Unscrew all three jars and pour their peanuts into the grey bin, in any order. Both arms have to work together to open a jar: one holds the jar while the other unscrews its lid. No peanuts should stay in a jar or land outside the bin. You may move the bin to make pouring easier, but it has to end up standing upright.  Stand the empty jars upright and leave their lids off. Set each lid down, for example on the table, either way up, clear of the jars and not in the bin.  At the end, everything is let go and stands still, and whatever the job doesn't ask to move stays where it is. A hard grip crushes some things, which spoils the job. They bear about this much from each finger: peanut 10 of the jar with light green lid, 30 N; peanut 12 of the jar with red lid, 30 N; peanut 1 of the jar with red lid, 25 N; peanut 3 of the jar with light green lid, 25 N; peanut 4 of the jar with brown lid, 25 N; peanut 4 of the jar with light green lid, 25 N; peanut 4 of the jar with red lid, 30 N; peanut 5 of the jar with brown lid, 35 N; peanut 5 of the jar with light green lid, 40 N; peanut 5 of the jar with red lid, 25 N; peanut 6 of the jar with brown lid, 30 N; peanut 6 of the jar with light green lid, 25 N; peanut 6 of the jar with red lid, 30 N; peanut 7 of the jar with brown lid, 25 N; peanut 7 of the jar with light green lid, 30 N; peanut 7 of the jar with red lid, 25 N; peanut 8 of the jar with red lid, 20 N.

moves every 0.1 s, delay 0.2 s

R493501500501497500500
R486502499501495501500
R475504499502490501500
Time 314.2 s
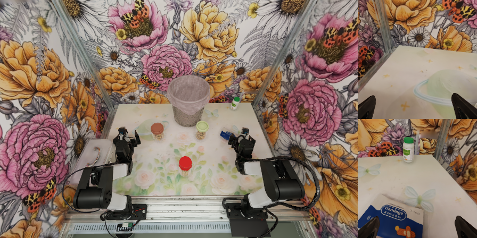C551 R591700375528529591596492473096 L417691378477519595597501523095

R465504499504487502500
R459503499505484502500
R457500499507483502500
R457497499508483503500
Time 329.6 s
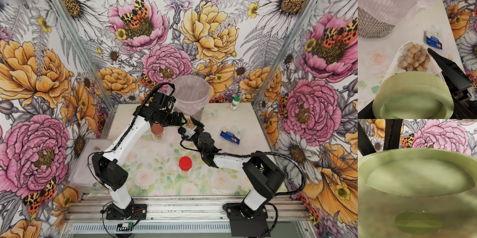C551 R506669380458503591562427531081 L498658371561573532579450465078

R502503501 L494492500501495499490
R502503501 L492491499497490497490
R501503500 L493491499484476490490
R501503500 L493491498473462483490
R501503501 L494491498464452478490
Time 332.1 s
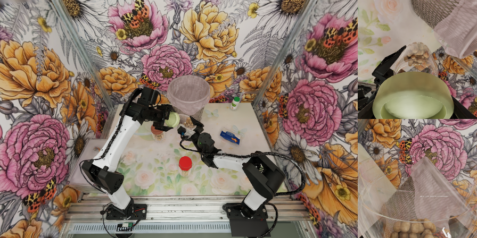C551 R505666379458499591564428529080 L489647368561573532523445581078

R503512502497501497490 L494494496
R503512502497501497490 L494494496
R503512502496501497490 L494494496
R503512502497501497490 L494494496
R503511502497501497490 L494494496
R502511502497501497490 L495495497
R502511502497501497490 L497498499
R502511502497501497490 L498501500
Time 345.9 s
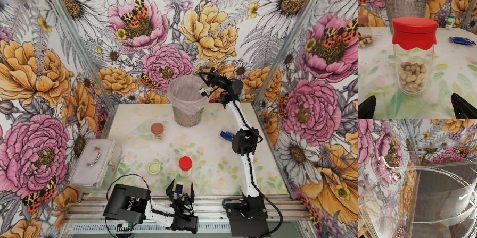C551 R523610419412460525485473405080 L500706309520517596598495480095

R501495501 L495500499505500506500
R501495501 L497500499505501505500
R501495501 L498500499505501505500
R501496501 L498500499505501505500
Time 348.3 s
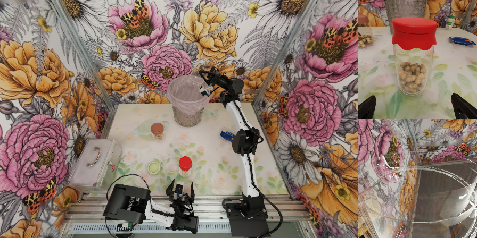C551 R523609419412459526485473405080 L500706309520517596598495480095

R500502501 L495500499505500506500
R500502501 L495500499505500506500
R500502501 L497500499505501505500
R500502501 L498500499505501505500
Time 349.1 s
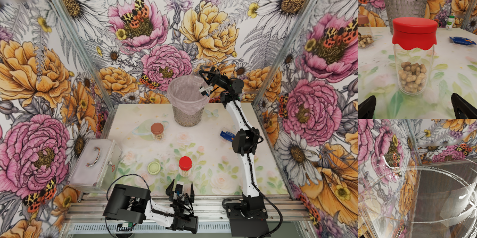C551 R523609419413459526484473405080 L500706309520517596598495480095

R499502501 L495500499505500506500
R499502501 L496500499505500506500
R499502501 L497500499505501505500
R499502501 L498500499505501505500
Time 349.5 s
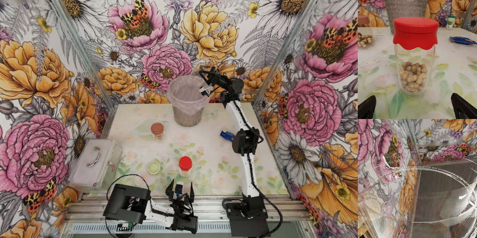C551 R523609420413459526484473405080 L499706310520517597598496481095

R499502501 L498500499505501505500
R499502501 L496500499505501505500
R499502501 L496500499505501505500
R500502501 L495500499505501506500
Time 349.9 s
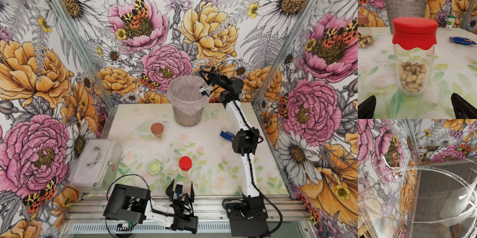C551 R523609420413459526484473405080 L500706309520517596598495480095

R500502501 L495500499505500506500
R499503501 L495500499505500506500
R499503501 L496500499505500505500
R499503501 L497499499505501505500
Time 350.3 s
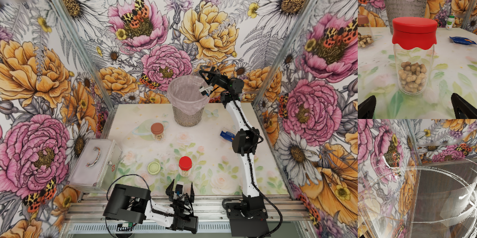C551 R523608419413459526484473405080 L499706310520517597598496480095

R499503501 L498499499505501505500
R499503501 L498500499505501505500
R499503501 L497500499505501505500
R499503502 L496500499505501505500
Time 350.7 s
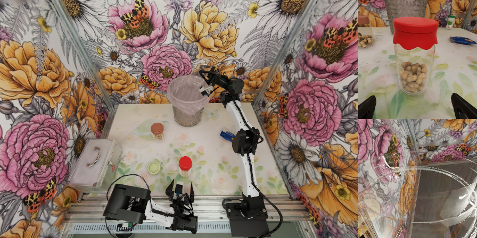C551 R523608419413459526484473405080 L499706309520517597598496480095

R500503502 L496500499505501505500
R500503502 L495500499505500505500
R500503502 L495500499505500505500
R500503502 L496500499505500506500
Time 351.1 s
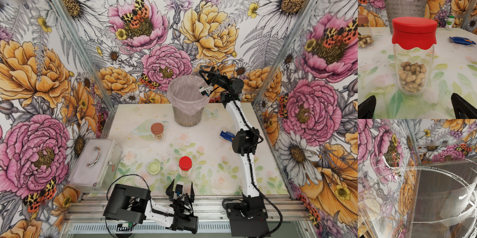C551 R523608419413459526485473405080 L500706309520517596598496480095

R500503502 L497499499505501505500
R500503502 L498499499505501505500
R500503502 L498499499505501505500
R500503502 L496500499505501505500
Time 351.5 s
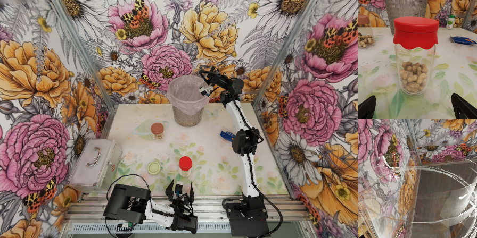C551 R523608419413459526485473405080 L500706309520517597598496480095

R500503502 L496500499505500505500
R500503502 L496500499505500505500
R500503502 L496500499505500506500
R500504502 L497499499505501505500
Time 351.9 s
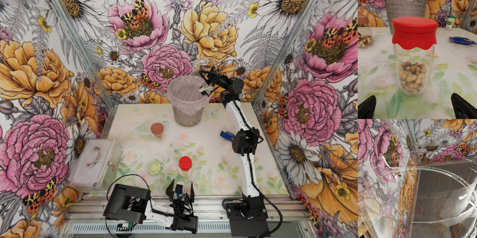C551 R523608419413459526485473405080 L499706310520517597598496480095

R500505503 L498499499505501505500
R500505503 L497500499505501505500
R500505503 L496500499505501505500
R500505503 L496500499505501505500
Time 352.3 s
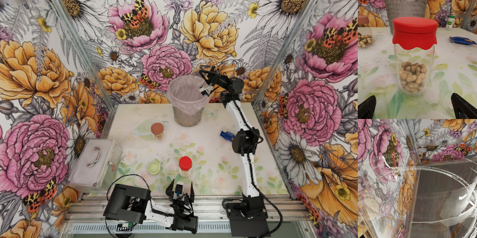C551 R523608419413459526485474405080 L500706309520517597598496480095

R500505503 L495500499505500505500
R500505503 L495500499505500505500
R500505503 L496499499505500506500
R500505503479490505490 L498500501505501505500
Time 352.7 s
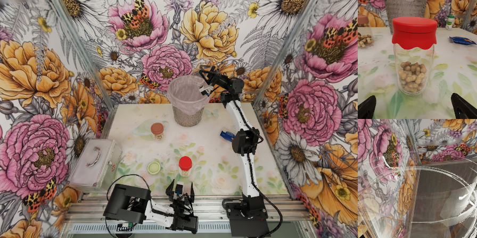C551 R523608419413459526485474405080 L499706310520517597598496480095

R500505503459481510490 L499500503505501505500
R500505503442473514490 L499502505505501505500
R500506503433468516490 L499501506505500504500
R500506503428466518490 L500500509505500503500
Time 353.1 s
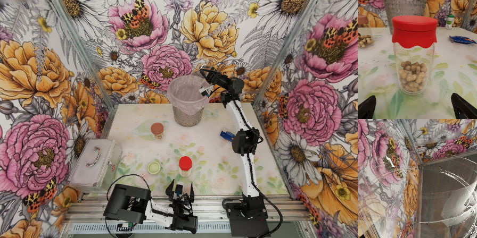C551 R523608419413459526499450414080 L499707310521516596598498479095

R500506503425465518490 L501500510505500503500
R500506504424464518490 L501500510505500503500
R500507504423464519490 L504499509505500502500
R502509501440473514490 L505501510504500502500
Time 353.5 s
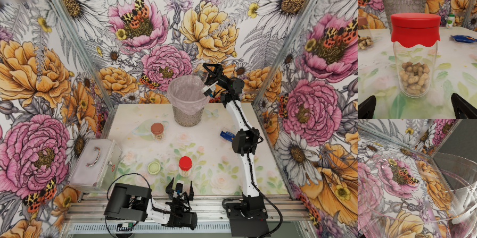C551 R523608419412459525532411467080 L499708313521515597598500479095

R504513499457482508490 L504504511504500503500
R508512491471490505490 L503506512503500503500
R512499476481494504490 L504506512503500502500
R516486461488497504490 L505506513502501502500
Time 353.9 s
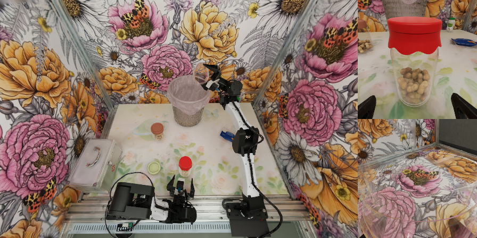C551 R523619423412463529544413524080 L500708316520512597598500480095

R520477453493500505490 L506507515502501502500
R523481451494502506490 L506508518502502501500
R524491453492503507490 L506509520503502501500
R523503456490503507490 L507510522503503501500
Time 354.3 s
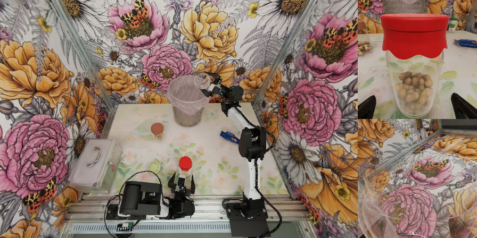C551 R526622413412466534546420539080 L502710322518510598598500481095

R522511459488504507490 L508509524503503500500
R520514461488504507490 L509505520503503499500
R519513461489504507490 L511503516503504498500
R517513461490504507490 L510500507502504499500
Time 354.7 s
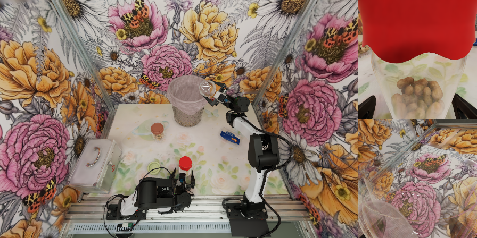C551 R531629402416467544553430548080 L502714330517509598598503483095

R516515462490503507490 L507501502501503500500
R514520466490503506490 L504502500
R512524470489503506490 L503503499
R509529475488503506490 L502503499501502501461
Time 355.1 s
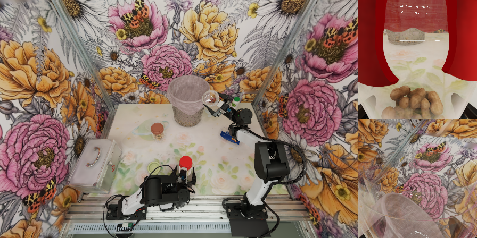C551 R535640391421470554560443556080 L504713332519507598598501481095

R506531478488503506490 L502503500501502501461
R501531481489502505490 L502504500500502501479
R499531483490502505490 L501504499500501501486
R495530484491501504490 L501504499500501501486
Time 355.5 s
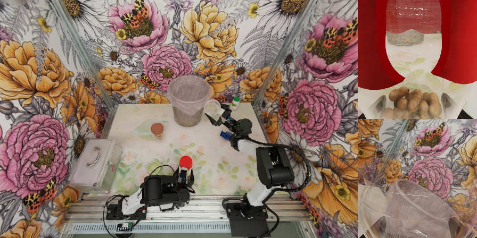C551 R538653388426476563566454560080 L504713332520507598598501480070

R495532486491500504490 L501504499500501501486
R495535489490500504490 L501496499
R494541491488500504490 L501489498
R493546492486500504490 L500475497
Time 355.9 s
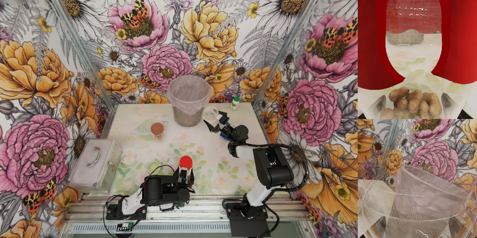C551 R537664386430482569570464562080 L504713332520507598598501480070

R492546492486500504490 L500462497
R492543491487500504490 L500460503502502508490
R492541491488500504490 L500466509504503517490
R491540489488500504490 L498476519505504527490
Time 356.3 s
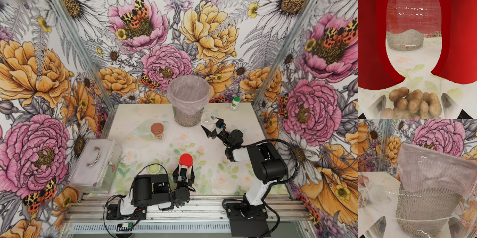C551 R535680386433494574573477564080 L505701332520505598598498480070

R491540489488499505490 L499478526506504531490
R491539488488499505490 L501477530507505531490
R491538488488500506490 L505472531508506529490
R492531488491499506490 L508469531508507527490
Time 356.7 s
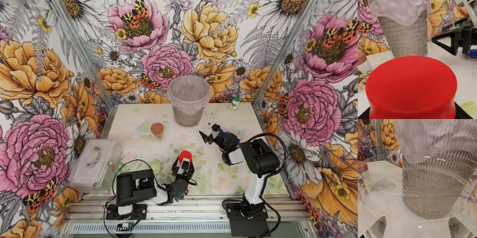C551 R534695386437505577577489563080 L502694340519506598595523481070

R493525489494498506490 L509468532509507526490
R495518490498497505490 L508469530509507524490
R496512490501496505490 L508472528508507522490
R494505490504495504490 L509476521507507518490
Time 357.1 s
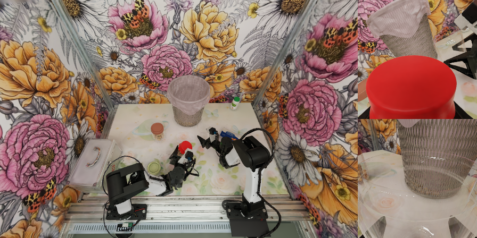C551 R533708385440514579580498561080 L501687352519504598586548482070

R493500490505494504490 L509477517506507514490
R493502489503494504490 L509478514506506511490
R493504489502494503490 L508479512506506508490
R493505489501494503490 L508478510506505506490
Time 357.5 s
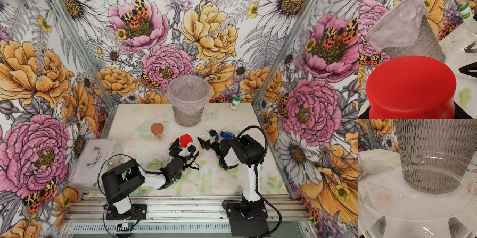C551 R533711385441511580580498560080 L501684359522505598575563480070

R493507490500494502490 L507478508506504504490
R493507489500494502490 L507479506505504501490
R493507489499494502490 L506478506505503500490
R494507488499494502490 L505478506505503500490
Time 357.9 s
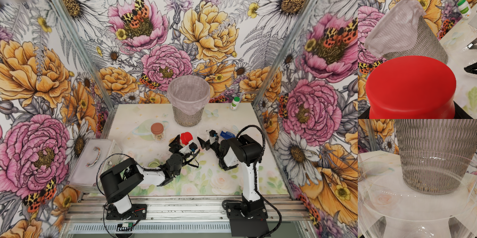C551 R533711385441509580580497560080 L501682362524505597569570480070

R494506488499494502490 L505477507506503500490
R494506488499494502490 L505477507506503500490
R494507488499494502490 L506478505505502498490
R493507488499494502490 L506479503505502497490
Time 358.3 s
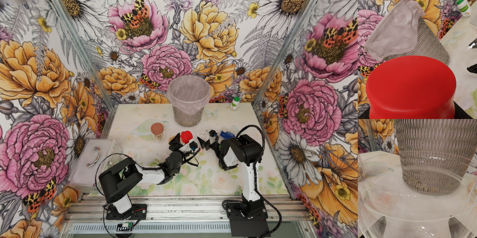C551 R533711385441509580580497560080 L501682363525505597566573479070

R494507488499494502490 L506480501505502496490
R494507488499494502490 L506481500505502496490
R494506488499494502490 L505480501505502496490
R494507488499494502490 L505481501505502495490
